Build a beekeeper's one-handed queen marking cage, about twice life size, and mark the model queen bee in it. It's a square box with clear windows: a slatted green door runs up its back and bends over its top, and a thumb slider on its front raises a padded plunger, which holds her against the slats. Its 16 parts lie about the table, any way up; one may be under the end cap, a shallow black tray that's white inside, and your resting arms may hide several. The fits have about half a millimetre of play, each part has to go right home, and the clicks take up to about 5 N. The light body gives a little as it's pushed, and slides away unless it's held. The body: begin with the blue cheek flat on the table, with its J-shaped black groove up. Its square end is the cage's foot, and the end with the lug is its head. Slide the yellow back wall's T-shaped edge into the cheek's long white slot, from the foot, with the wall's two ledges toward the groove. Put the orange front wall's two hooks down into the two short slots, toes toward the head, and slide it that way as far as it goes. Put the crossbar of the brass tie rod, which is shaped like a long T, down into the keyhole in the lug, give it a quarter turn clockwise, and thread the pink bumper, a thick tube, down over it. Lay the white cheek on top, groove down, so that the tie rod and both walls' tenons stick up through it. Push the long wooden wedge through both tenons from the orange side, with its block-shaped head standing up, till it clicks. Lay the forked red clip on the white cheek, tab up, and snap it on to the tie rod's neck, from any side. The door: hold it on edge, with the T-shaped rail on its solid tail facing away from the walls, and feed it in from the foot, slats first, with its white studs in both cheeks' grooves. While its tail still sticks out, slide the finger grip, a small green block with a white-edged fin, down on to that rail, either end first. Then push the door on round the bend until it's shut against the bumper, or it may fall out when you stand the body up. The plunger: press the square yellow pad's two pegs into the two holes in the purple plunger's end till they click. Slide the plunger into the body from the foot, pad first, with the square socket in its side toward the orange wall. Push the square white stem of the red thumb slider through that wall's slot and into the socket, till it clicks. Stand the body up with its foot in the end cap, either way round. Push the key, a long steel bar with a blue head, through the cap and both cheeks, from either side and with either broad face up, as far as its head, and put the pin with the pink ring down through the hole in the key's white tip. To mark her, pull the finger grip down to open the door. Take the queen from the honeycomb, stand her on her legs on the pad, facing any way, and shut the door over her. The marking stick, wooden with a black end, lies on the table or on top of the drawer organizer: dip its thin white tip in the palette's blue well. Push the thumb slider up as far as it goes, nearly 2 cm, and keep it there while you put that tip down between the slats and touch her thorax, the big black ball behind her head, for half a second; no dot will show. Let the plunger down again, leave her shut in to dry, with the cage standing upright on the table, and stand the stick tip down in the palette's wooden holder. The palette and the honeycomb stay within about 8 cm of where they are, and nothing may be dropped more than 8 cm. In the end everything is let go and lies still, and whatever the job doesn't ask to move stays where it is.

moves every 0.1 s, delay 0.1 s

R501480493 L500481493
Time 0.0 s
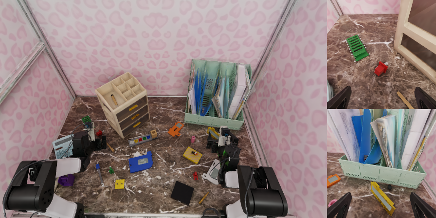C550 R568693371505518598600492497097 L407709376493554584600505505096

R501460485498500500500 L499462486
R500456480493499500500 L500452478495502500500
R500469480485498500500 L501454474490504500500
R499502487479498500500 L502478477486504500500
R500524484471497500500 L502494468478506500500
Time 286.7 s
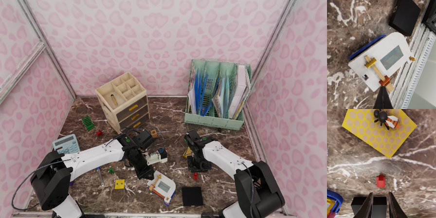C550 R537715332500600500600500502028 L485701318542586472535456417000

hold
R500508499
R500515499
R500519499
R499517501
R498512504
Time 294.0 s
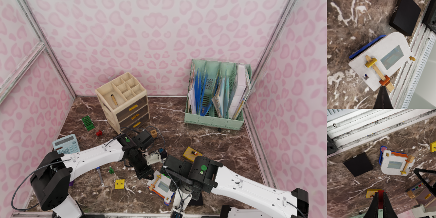C550 R514682299486598511407483532010 L485701318542587472536456417000

R480531479496486494491
R480532479495486494491
R481529480495487495491
R483526482496489496491
R486520483496490497491
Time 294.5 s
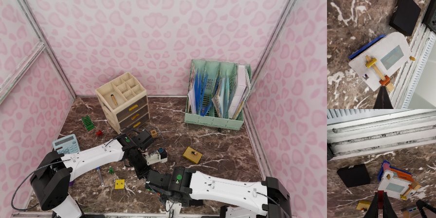C550 R507696294496600505401495516010 L485701318542587472536456417000

R489517487496492498491
R492514490496494499491
R495513491496495499491
R496511491496496499491
R496509491497496500491
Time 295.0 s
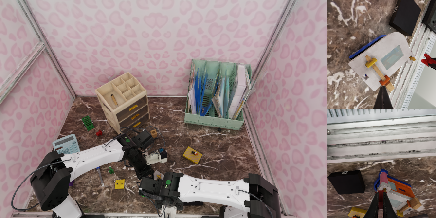C550 R504703292500600504400499509010 L485701318542587472536456417000

R496509491497497500491
R497508491497497499491
R497509491496497499491
R498507491496497499491
R499504491497497500491
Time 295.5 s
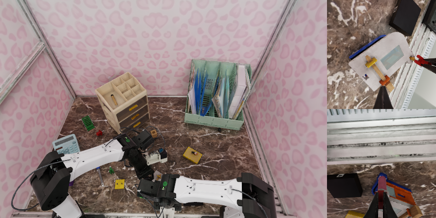C550 R503706292500600503400500507010 L485701318542587472536456417000

R501503491497498499491
R501504491496498499491
R501503492496498499491
R501503492496498499491
R502503492497499499491
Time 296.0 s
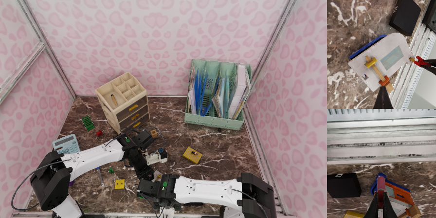C550 R502706291500600503400500506010 L485701318542587472536456417000

R502503492497499499491
R502503493497499498491
R502503493497499498491
R502503493497499498491
R501506495496500498491 L500506500
R499510496496500499491 L500511500500501500500
R499510496496500499491 L499516500
R499509496496500499491 L501517503501502498500
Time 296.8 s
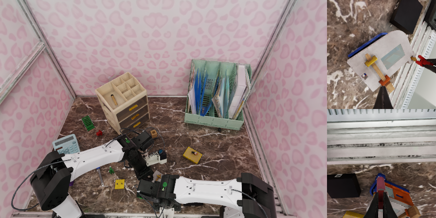C550 R502706291499600503400499505010 L484703317541587471536456418000

R500509495496500498491 L502519504501502498500
R500509495496500498491 L503520505501502498500
R500509495496500498491 L499522501500502501500
R500509495496500498491 L493524497499503505500
R500509495496500498491 L489523495498502508500
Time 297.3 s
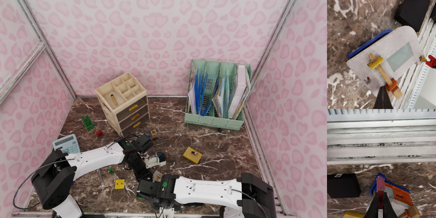C550 R502706291499600503400499505010 L483708317541587471536456417000

R499509495496501499491 L489522496498502509500
R499509495496500499491 L487522496498502509500
R500509495496500499491 L488522497498502509500
R500509495496500498491 L486524495498502510500
R500509495496500498491 L484526494497502511500
R500509495496500498491 L482528493497502512500
R500509495496500498491 L480530492497502514500
R500509495496501499491 L478532491496502515500
R499509495496500499491 L477533491496502515500
R500509495496500499491 L477532491496502515500
R500509495496500498491 L478532491496502515500
R500509495496500498491 L478533491496502515500
R500509495496500498491 L478532491496502515500
R500509495496501498491 L478532491496502515500
R500509495496500499491 L477532491496502515500
R499509495496500499491 L477532491496502515500
R499509495496500499491 L478532491496502515500
R500509495496500499491 L478532491496502515500
R499510494496500499491 L478532491496502515500
R500510497496500499491 L478532491496502515500
R500510499496500499491 L478532491496502515500
R500510501496500499491 L477532491496502515500
R500510501496500499491 L477532491496502515500
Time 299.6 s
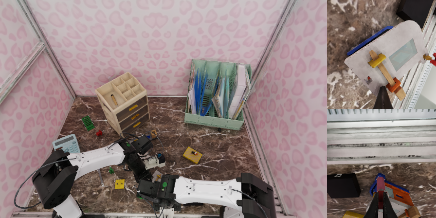C550 R502706291500600503400499505010 L482710316539587471536456418000

R500510501496500499491 L478532491496502515500
R500510501496501499491 L477533491496502515500
R500510501497501499491 L478532491496502515500
R500510501497501499491 L478532491496502515500
R499510501 L477532491496502515500
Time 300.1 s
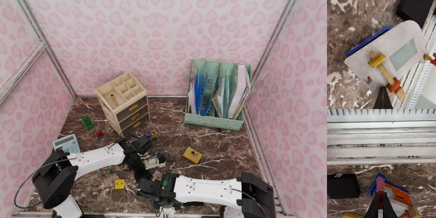C550 R502706291499600501400499504010 L482710316540587471536456418000

R500510501 L478532491496502515500
R500510501 L478532491496502515500
R500510501 L478532491496502515500
R499509505 L477532491496502515500
R500508508 L477532491496502515500
R499508508 L477532491496502515500
R499509511501501498491 L478532491496502515500
R499509514504501498491 L478532491496502515500
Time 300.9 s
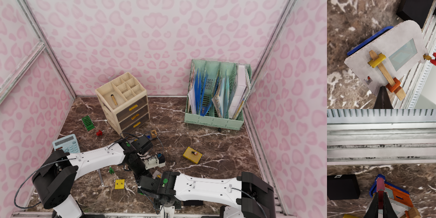C550 R502706291499600498400499504010 L482710316540587471536456418000

R499509517506502499491 L477532491496502515500
R498509519507502499491 L477532491496502515500
R498509518507502499491 L477532491496502515500
R498509518507502499491 L478532491496502515500
R498509518507503499491 L477532491496502515500
R498509517507503499491 L477532491496502515500
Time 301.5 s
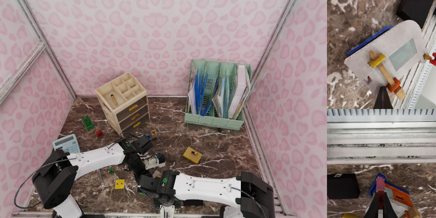C550 R502706292499600498400499503010 L483710316540587471536456418000

R499509517506503499491 L478532491496502515500
R499509517506503499491 L477533491496502515500
R499509516506503499491 L477532491496502515500
R499509516506502498491 L477532491496502515500
R500507513505502498491 L478532491496502515500
R500506513505502498491 L478532491496502515500
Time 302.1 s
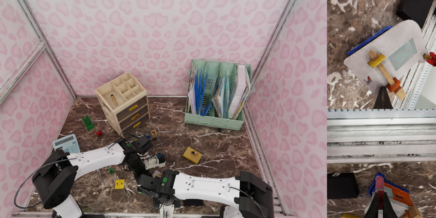C550 R502707293499600500400499504010 L482710316540587471536456418000

R500506516506502498491 L478532491496502515500
R500506519507502498491 L477532491496502515500
R500506520508502499491 L477532491496502515500
R500506520508502499491 L478532491496502515500
R499506520508502499491 L477533491496502515500
R499506519508502499491 L477532491496502515500
R499506519508502499491 L477532491496502515500
R499506519508502499491 L477533491496502515500
R499506519508502499491 L477532491496502515500
R499506519508502499491 L477532491496502515500
R499506519508502499491 L478532491496502515500
R499502509504501500491 L477532491496502515500
R498498499500500501491 L477532491496502515500
R498498500501500501523 L478532491496502515500
R498498501501500501523 L478532491496502515500
R498498503501500501518 L478532491496502515500
R499497503 L478532491496502515500
R499497503 L478532491496502515500
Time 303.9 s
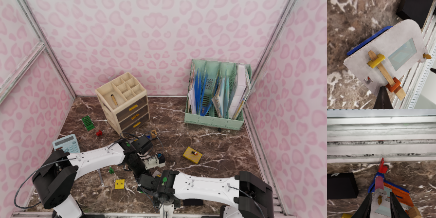C550 R502707293498600500400498504032 L482710316540587471536456418000

R499497503 L478532491496502515500
R499497502 L482527493497501513500
R499497502 L486521495498501510500
R499497502 L490515497498501507500
R499497502 L493511498499501505500
R499497501 L494510498499501505500
R499497501 L496507499500501503500
R499497501 L498504500500500502500
R499497501 L499502501501500501500
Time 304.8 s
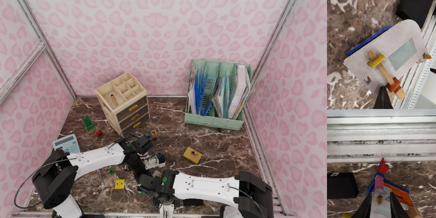C550 R501707293498600500400498504032 L482710316540587471536456418000

R500498501 L501500502501500500500
L501499502
L501497502
L501493502
L501493502
L501493502
L502494503
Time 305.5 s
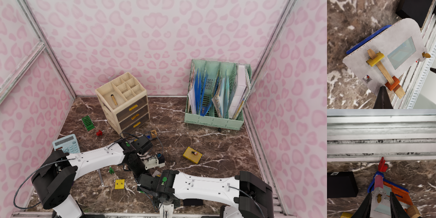C550 R501707294498600500400498504032 L482709316539587470536456418000

L503494504
L503495504
L503495504
L503495504
L502497502
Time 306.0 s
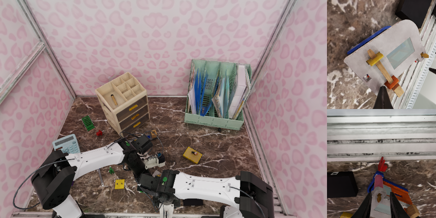C550 R501706294498600501400498504032 L482708316539587471536456417000

hold
hold
hold
R501482500
R501464500
R515466500
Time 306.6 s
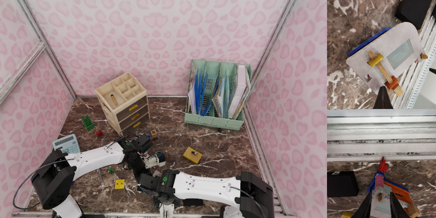C550 R501704294498600500400498504032 L483708317539587471536457417000

R532479500
R541496498499501496500
R545506498499501494500
R543510498499500495500
R543511499499500496500
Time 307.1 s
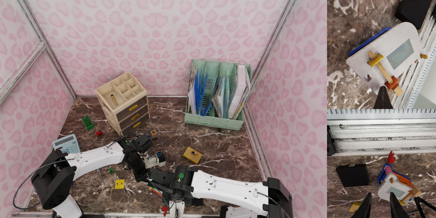C550 R511696294495600502400495505032 L483708317539587471536457417000

R531508500
R525507499
R522508499499499497500
R523508499499499497500
R520507499
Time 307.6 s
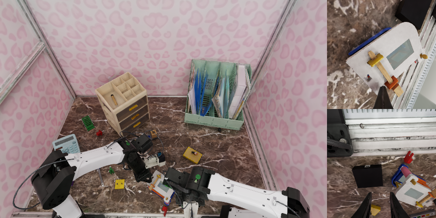C550 R523698294496600502400496505032 L483708317539587471536457417000

R517506499499499497500
R515507499498499497500
R514506499498499497500
R513506498
R513506497
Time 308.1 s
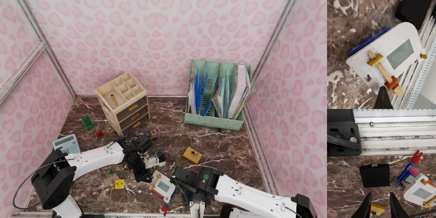C550 R528699294496600502400496505032 L483708317539587471536457417000

R512506497
R509506498
R506505498
R504505498
R504505497
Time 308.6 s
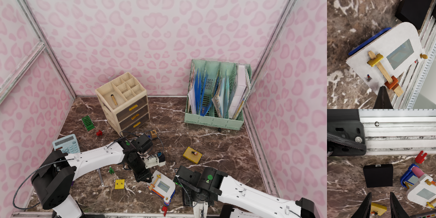C550 R530699294496600502400496504032 L483708317539587471536457417000

R504505498
R504505498
R503504498
R502503498
R500502498
hold
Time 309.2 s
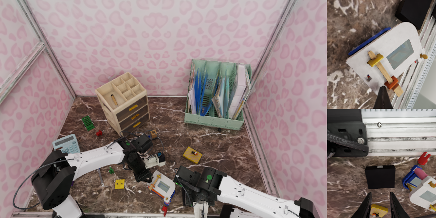C550 R531700293498600501400498504032 L483708317539587471536457417000

hold
L497482502
L495463503
L497461495501495500500
L497471484500491502500
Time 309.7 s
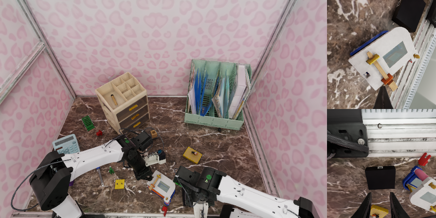C550 R531700293498600500400498504032 L484701318541587473535458417000

L497494470498484505500
L500510463497479507500
L502519464498475508521
L508516472501471506521
L512513477503469504515
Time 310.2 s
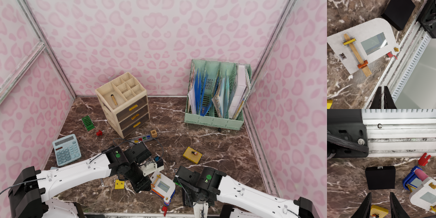C550 R531700293498600500400498504032 L483696304541589481550460423013

L512513478503467504500
L511513479503466504500
L511514480504466503500
L510514481504466503500
L509514481505465503500
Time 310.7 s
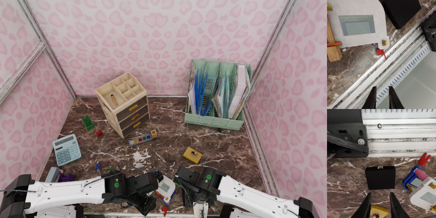C550 R531700293498600500400498504032 L487699289540591495572465440020

L505511493504472502500
L506520502504478502500
L507525509503482502500
L508526507503487503500
L506526505503492503500
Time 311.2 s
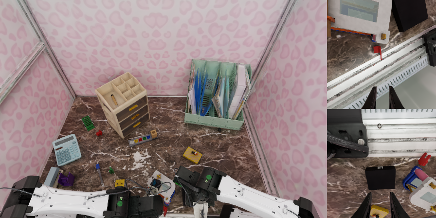C550 R531700293498600500400498504032 L491702284538592507586467460020

L504524506503495502500
L503522507503497501500
L502522507503498502500
L502521507503498502500
L501521507503498502500
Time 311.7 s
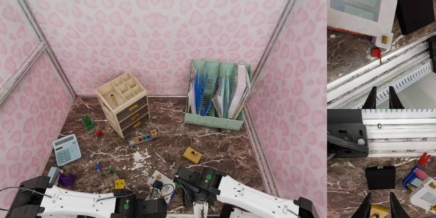C550 R531700293498600500400498504032 L493707284538592509587467463020

L500521507503498502500
L499520507503498503500
L498517506503498503500
L497515506502498503500
L496513506502498503500
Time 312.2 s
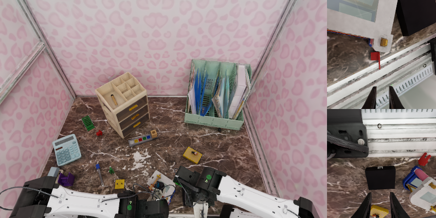C550 R531700293498600500400498504032 L495710284539592509587467463020

L495513506502498503500
L495514506502498503500
L495514506502498503500
L495512506502498503500
L497507504502499502500
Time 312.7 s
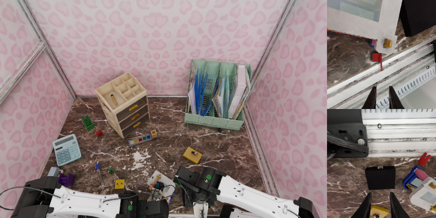C550 R531700293498600500400498504032 L494712284537592510588469464020

L499502503
hold
hold
hold
R501493506499507503490
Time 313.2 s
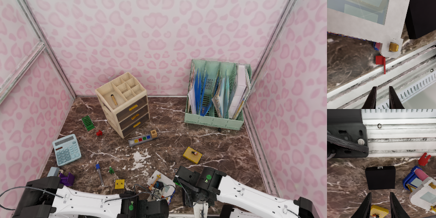C550 R531700293498600500400498504032 L494713286537592512588470464020

R501486510497514506490
R501478514495520509494
R498472514495521511500
R497470513494521512500
R498472511494520512500
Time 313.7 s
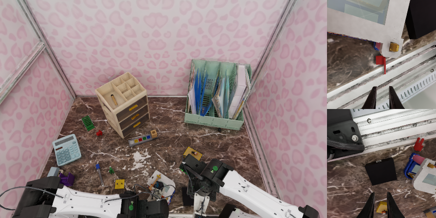C550 R532696298491600498404492526022 L494713286537592512588470464020

R498472511493520511500
R498472511493520511500
R497472511493521512500
R497472511492521512500
R497473511492521512500
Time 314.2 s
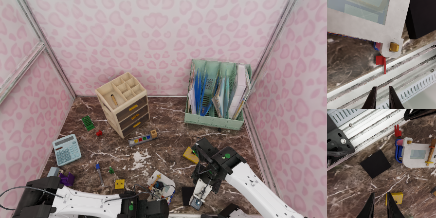C550 R533686305477597496417483554022 L494713286537592512588470464020

R496473511492521511500
R494475511492521511500
R493476511491521510500
R491478511490522509500
R490479512490522508500
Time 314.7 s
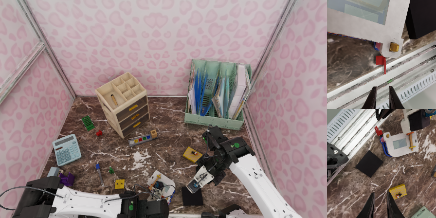C550 R532679311465593495438480576022 L494713286537592512588470464020

R489481511489523507500
R488482512488524507500
R486485512487524506500
R485487512486523505500
R484488512486523504500
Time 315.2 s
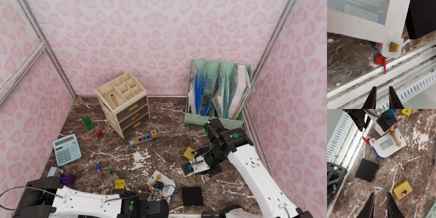C550 R529674316458590493462490592022 L494713286537592512588470464020

R482489512486523504500
R482489513485523504500
R481489513485523504500
R480489514486523504500
R480489513486523504500
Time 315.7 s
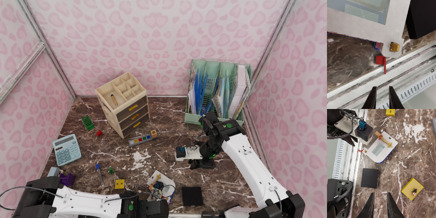C550 R525673321454588488490509599022 L494713286536592512588470464020

R479488514486523504500
R479488516486523504500
R478489516486523504500
R479489516487523504500
R478488516487523504500
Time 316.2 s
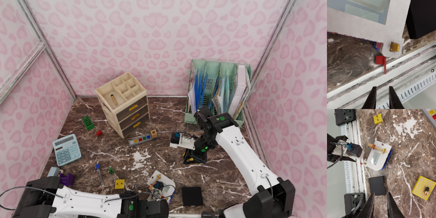C550 R519672326450585484518528594022 L494713286536592512588470464020

R478488517487522505500
R478488517487522505500
R478489517486522505500
R473490518488521505500
R468492519489519505500
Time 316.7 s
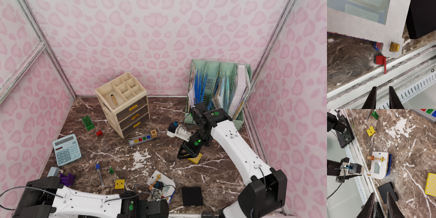C550 R514671331445582483542545579022 L494713286536592512588470464020

R460496521493514504500
R456498522496510504500
R458498522499507504500
R462498521502505505500
R468496519503504505500
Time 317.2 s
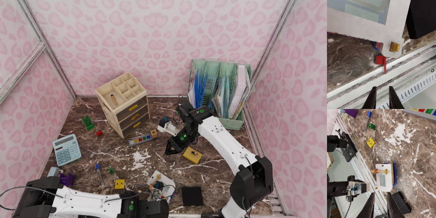C550 R501674336443580481553553566022 L494713286536592512588470464020

R471495517504502505500
R475494515504501505500
R478494514504501504500
R481494512504500504500
R482494512504500504500
